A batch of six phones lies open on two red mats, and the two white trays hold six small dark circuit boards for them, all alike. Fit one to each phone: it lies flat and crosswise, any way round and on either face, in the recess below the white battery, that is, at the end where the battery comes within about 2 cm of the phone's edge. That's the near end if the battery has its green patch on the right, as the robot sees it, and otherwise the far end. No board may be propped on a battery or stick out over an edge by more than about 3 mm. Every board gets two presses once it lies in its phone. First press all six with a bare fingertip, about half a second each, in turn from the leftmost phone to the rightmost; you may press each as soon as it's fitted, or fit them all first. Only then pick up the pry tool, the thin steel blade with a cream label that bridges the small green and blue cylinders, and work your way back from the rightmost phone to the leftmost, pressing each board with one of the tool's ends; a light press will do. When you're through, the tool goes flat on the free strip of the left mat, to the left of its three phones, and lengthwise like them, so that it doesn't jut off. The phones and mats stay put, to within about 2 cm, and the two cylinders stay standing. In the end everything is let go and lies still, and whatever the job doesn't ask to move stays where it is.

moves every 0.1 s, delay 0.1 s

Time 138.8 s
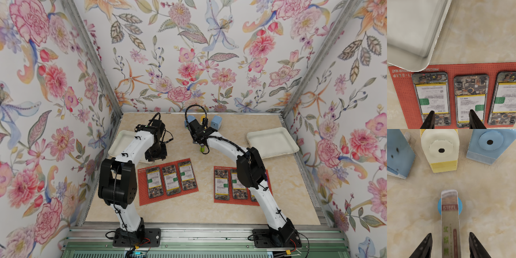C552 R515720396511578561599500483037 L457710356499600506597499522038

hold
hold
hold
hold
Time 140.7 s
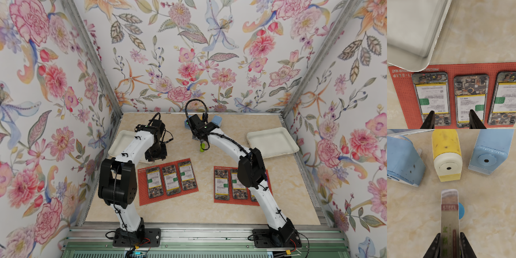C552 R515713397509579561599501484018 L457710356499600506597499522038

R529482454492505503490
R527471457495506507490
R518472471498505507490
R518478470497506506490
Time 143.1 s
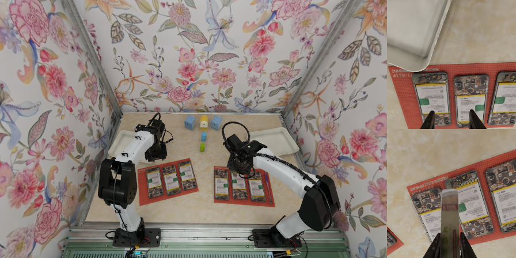C552 R553703338504597523593505463018 L457710356499600506597499522038

R527498457490505502490
R532499449489506501490
R526498458491505501490
R525498458491505501490
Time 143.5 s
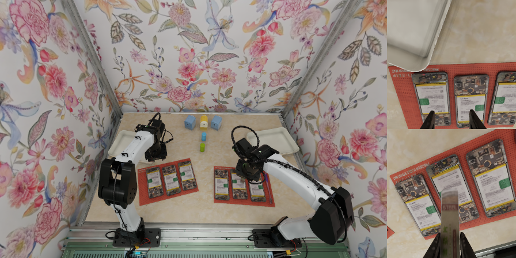C552 R559701329502598518591506459018 L457710356499600506597499522038

R527500456489505501490
R532501448487505501490
R525500456490504501490
R525502455489503501490
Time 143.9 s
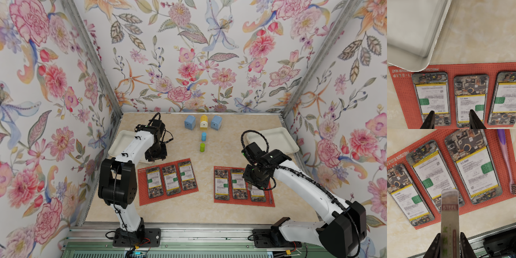C552 R566700320499599512588506453018 L457710356499600506597499522038

R526505454488503501490
R531507449487503502490
R524519457487503502490
R514529467487502502490
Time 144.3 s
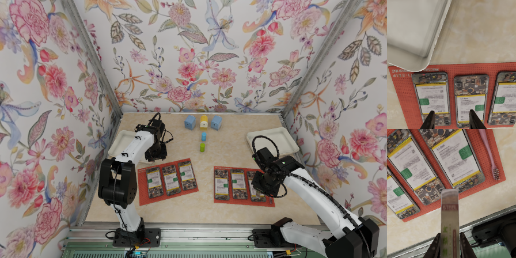C552 R573701311497600506585506448018 L457710356499600506597499522038

R507535477487501502490
R503531485491500502490
R501522491495500502490
R500518492497499502490
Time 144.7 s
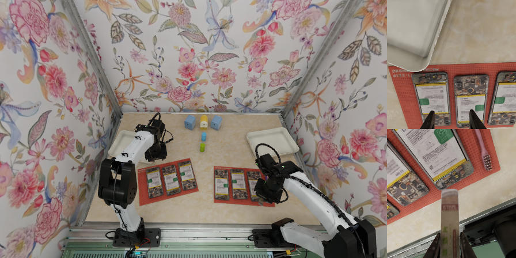C552 R576709306496600495584501446018 L457710356499600506597499522038

R500516492497500502490
R501516491496500501490
R502515490496500501490
R502514491496500501490
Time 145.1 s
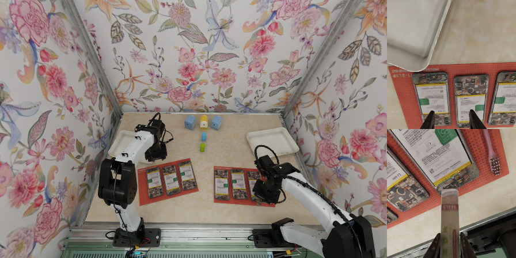C552 R576714307494600495584502446018 L457710356499600506597499522038

R502513490496500501490
R502513490496500500490
R502512489496500500490
R502509488496500500490
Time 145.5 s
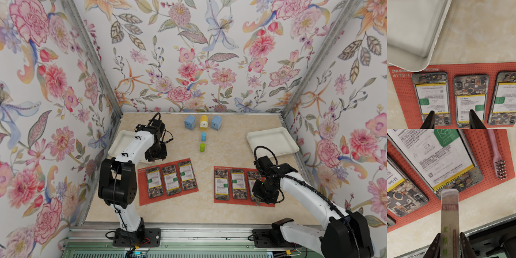C552 R576717307494600494584502445018 L457710356499600506597499522038

R502506488497500500490
R503504488497500500490
R503504487496500500490
R503504487496500500490
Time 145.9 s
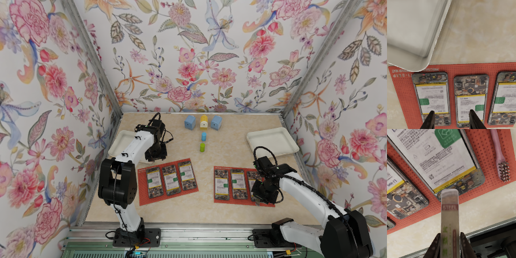C552 R575718308493600494584502445018 L457710356499600506597499522038

R503504487496500500490
R503503488497500500490
R502500492
R501499494
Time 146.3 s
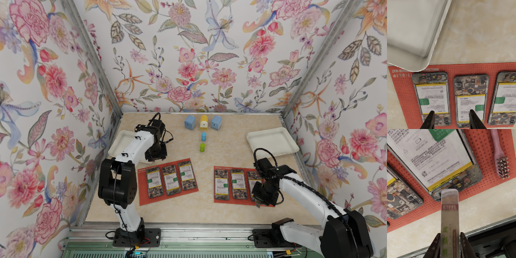C552 R576719306493599492584501445018 L457710356499600506597499522038

R501499496
R501500497
hold
hold
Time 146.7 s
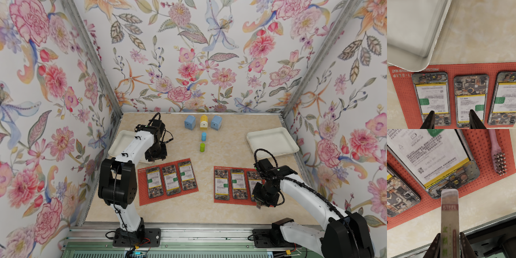C552 R576719304493599491584501445018 L457710356499600506597499522038

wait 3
R499505502
R499509503
R499512502
R499513501
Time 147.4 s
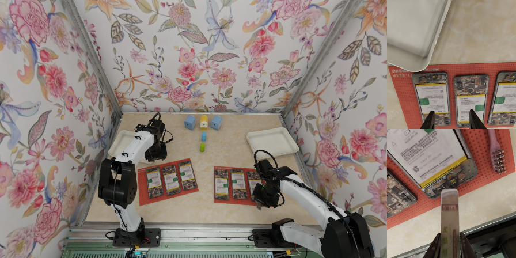C552 R576720303494599490584500445018 L457710356499600506597499522038

R499511501
R499508502
R498506502
R499506502
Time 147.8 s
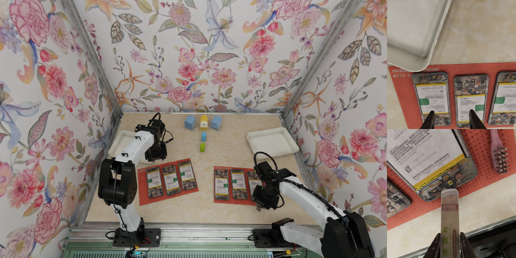C552 R577722302494599490584500445018 L457710356499600506597499522038

R498501505
R498496508
R497487508
R497478509
R492474518
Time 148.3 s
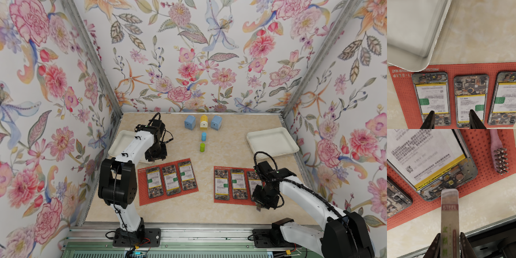C552 R576721303494599490584500445018 L457710356499600506597499522038

R487474525
R482483534
R478491538
R476497540
